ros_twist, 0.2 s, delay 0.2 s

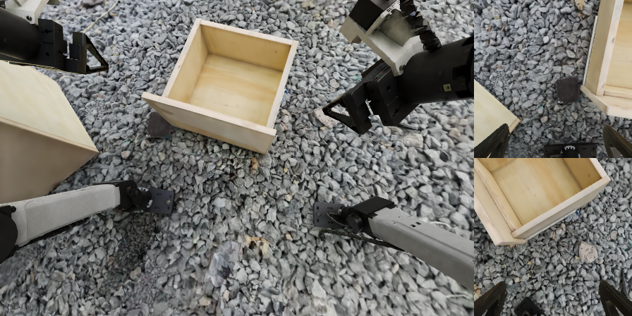R 219 -168 281, 34 34 -88, 71 -70 0, 93. L 270 335 267, 35 -1 -94, -9 -100 -2, 93. Camera 41 -7 557, 19 6 -98, 8 -100 -5

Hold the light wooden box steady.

right_twist: {linear: {x: -0.022, y: 0.095, z: -0.015}, angular: {x: 0.03, y: 0.00, z: 0.41}}
right_gripper: {position: 0.093}
left_twist: {linear: {x: -0.006, y: -0.010, z: -0.019}, angular: {x: 0.01, y: 0.07, z: -0.05}}
left_gripper: {position: 0.093}
